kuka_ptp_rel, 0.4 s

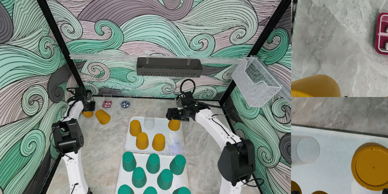R joints 19 114 100 -47 -10 16, 462 -117 154, 42 32 -85, 15 -95 -28, 86. L joints 17 136 119 -41 5 12, 569 459 72, 52 7 -85, 7 -100 -4, 13. Camera -46 39 852, 69 3 -72, 5 -100 1

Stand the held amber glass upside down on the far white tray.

R: PTP_REL {A1 -0.29, A2 -4.35, A3 -6.08, A4 5.91, A5 -7.16, A6 6.40}
R: GRIP(86.7)
L: PTP_REL {A1 0.39, A2 -7.77, A3 -3.31, A4 0.12, A5 4.25, A6 -1.95}
L: GRIP(0.2)
